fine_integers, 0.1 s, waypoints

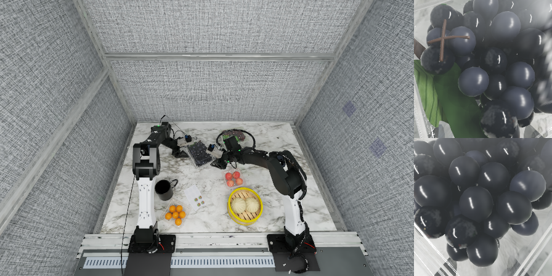R 405 25 36, 23 64 -73, 93 -36 -3, 47. L 474 181 38, 1 -71 -71, -100 -4 2, 70. Camera -114 69 889, 63 -1 -77, -1 -100 0
40472,2477,3561,-21291,-14483,-8179,4666,47422,18068,3820,18034,-17107,7250,7011

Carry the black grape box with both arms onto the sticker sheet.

41082,4110,11972,-20665,-14562,-9298,4604,46327,16313,10943,18126,-17199,7383,6896
